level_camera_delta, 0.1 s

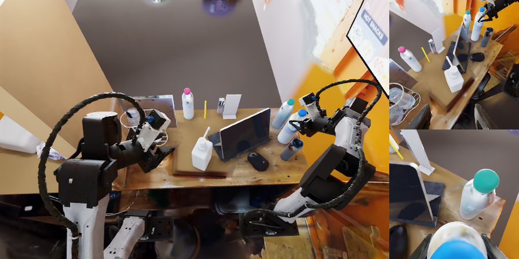R 388 721 453, -43 66 62, 83 1 56, 53. L -88 521 258, 63 57 52, 64 0 -77, 51. Camera 894, -2 87 49, 100 2 0

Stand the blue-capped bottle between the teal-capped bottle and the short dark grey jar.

R499499499499500501460 L500500500500500500501
